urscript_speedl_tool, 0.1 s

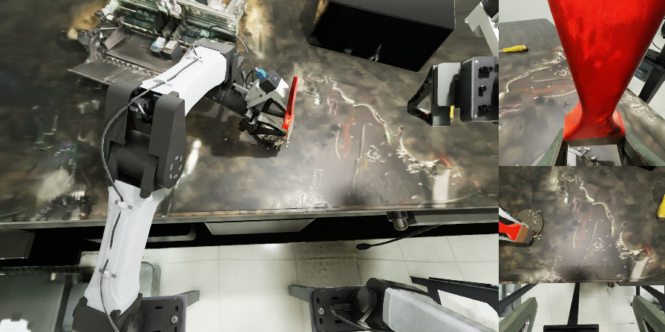R 282 269 216, -1 89 45, 100 -1 4, 92. L 93 470 316, 90 25 -36, -36 -2 -93, 47. Camera 568, 3 91 41, 100 -3 0

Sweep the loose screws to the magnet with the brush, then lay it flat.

speedl(in_tool([0.000, 0.000, 0.000, 0.00, 0.00, 0.00]), a=5) # right
rq_move(0) # right
speedl(in_tool([-0.065, 0.095, -0.166, 0.50, -0.06, -0.08]), a=5) # left
rq_move(252) # left
